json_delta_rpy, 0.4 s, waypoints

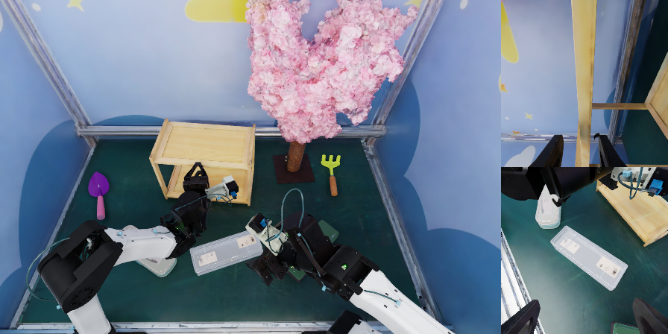R 182 -94 203, 42 62 -67, 83 -56 0, 91. L 426 83 213, 100 6 2, 2 -1 -100, 35. Camera -112 -62 890, 63 -1 -78, -1 -100 1

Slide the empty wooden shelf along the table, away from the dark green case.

{"right": {"position": {"x": 0.0, "y": 0.0, "z": -0.1}, "rotation": {"roll": -0.1, "pitch": 0.1, "yaw": 0.0}, "grip": 1.00}, "left": {"position": {"x": 29.4, "y": -2.9, "z": -5.7}, "rotation": {"roll": 1.0, "pitch": 1.2, "yaw": -0.7}, "grip": 0.37}}
